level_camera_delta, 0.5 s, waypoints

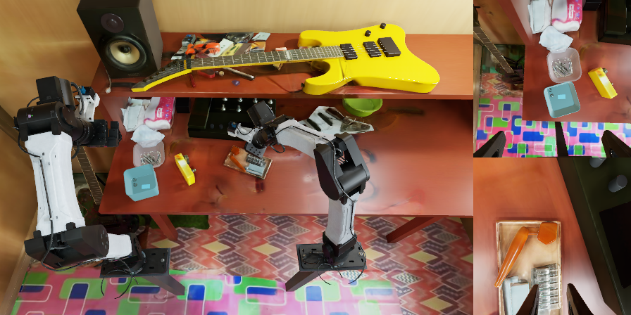R 47 881 567, -33 90 29, 41 -14 90, 29. L -371 644 447, -1 89 46, 100 0 2, 95. Camera 958, 0 86 51, 100 0 0

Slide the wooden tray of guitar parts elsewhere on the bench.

R485562528500499502499
